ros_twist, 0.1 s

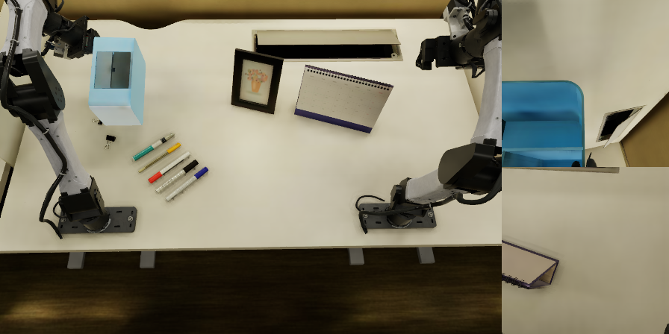R 277 -444 299, 46 -1 -89, 2 -100 2, 92. L 428 386 170, 17 -55 -82, 98 1 20, 2. Camera -303 12 972, 42 -2 -91, -2 -100 1

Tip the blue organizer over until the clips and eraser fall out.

right_twist: {linear: {x: 0.000, y: 0.000, z: 0.000}, angular: {x: 0.00, y: 0.00, z: 0.00}}
right_gripper: {position: 0.092}
left_twist: {linear: {x: 0.027, y: -0.072, z: 0.070}, angular: {x: 0.49, y: -0.28, z: -0.45}}
left_gripper: {position: 0.000}
